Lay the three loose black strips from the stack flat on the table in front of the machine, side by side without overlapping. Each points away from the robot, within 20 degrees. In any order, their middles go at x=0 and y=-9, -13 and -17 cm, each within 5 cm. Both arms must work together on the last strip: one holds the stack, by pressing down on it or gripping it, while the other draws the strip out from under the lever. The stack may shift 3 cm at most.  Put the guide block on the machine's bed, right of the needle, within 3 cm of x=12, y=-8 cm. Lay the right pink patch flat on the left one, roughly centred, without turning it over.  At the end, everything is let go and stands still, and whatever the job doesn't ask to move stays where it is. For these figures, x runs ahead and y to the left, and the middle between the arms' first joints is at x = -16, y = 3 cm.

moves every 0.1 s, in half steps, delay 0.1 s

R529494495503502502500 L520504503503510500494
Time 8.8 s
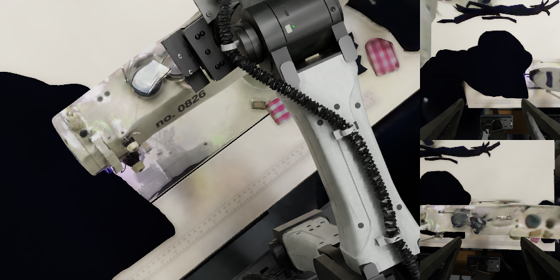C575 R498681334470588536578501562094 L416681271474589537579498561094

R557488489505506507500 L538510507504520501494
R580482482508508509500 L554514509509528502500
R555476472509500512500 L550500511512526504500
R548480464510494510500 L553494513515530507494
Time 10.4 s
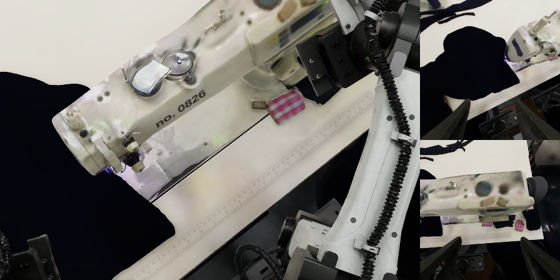C575 R537692337469584544584503554094 L442692271494585553598494521073

R531532529514484508500 L549508515519534505493
R542544530513486510500 L556518516520538503500
R529534525511488509500 L545508514518530504500
R526534523514486508500 L544508519520530503492
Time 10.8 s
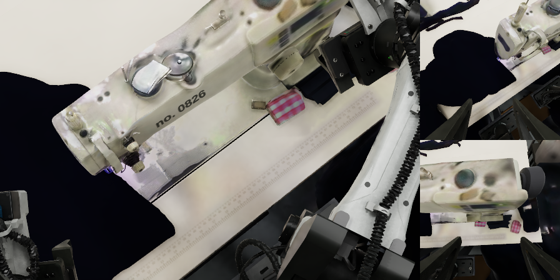C575 R544699340467583544583503555094 L448696272500582557600495508067

R531536519515486510500 L546510523522534504492
R543550516516488512500 L554520522522538504500
R529538515514490511500 L544510519520530503500
R525538514515488510500 L543510526522530502495
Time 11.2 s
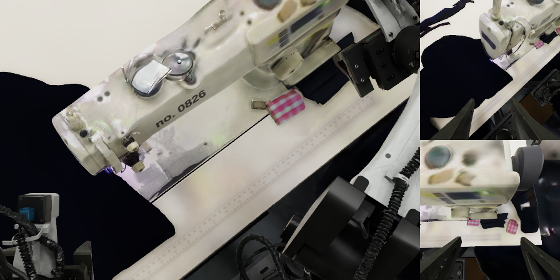C575 R552708342465582545582504557094 L454701273507580560600496495059

R525540514518488509500 L544514532523532503495
R534556511517490511500 L554526535524536501500
R523544510514492511500 L542512528522528502500
R515546514514490508500 L543512536524528501500
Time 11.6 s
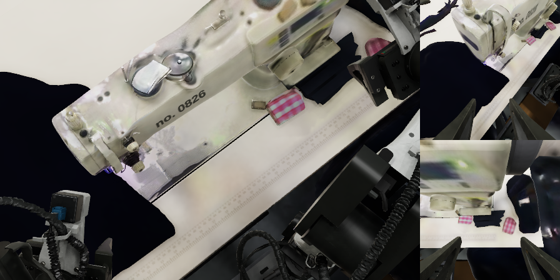C575 R560718342462580547581504559094 L461708276516577562598496480055

R510550516517490508500 L548516545526530500500
R513568513514490508500 L559532548526534500500
R510552510511492509500 L545516540522526497500
R505548514512492507500 L547510544525522497492
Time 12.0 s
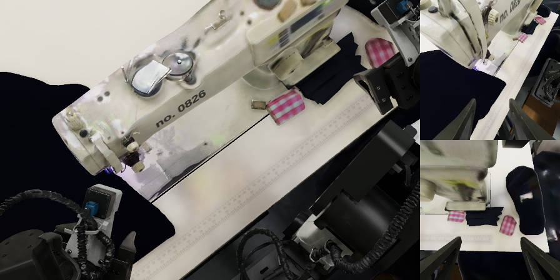C575 R562727343461579548579502561094 L467714280523574563595498468055

R500550516512494507500 L555512550525520494492
R496568512511494509500 L568530553523524490500
R494568511510496510500 L567530555523520490500
R493558512511496509500 L566524559524518488500
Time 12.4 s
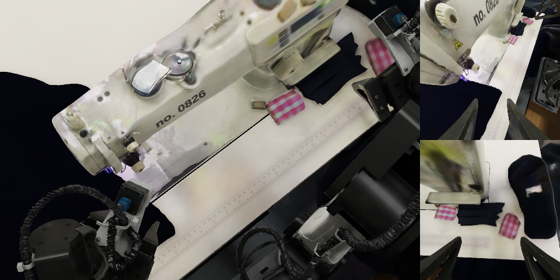C575 R564738343460579547578502563094 L476721285532570564590500455048

R490548515512498507500 L570518560527516488500
R492528514512498507500 L568512566528514487495
R489510511511498509500 L570506570528514487495
R489496511508498509500 L569498574531512486500
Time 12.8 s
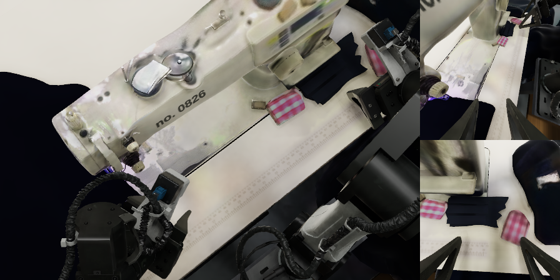C575 R564747344461578548578500563094 L487730291543566562584497446044

R485494506507498511500 L568494579531512486500
R482494504506498512500 L567494580531510483500
R482494504505498514500 L564492583531508483500
R483496502503498512500 L566494582531508483500
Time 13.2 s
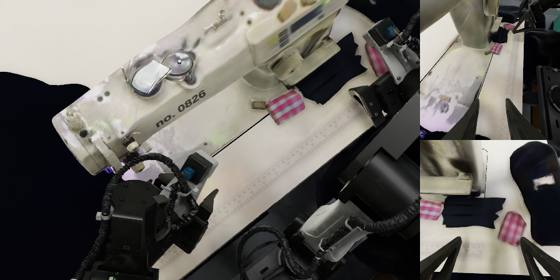C575 R564746345460577550578499563094 L498737301551560562579496439043

R486498499503498510500 L566494582532508485500
R490498497501498506500 L567490583534506483500
R492498497 L559482590534502483500
R495500496 L550472592534498483500
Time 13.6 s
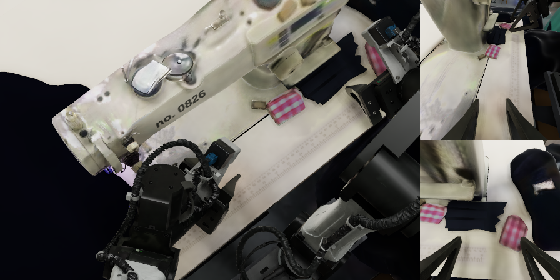C575 R563746346458575551577500564094 L506746308556556561576495435043

R497502495 L539468586531494486500
R497502495 L528466565527494488500
R498502496 L523470556520494490500
R498502496 L516474551516494492500
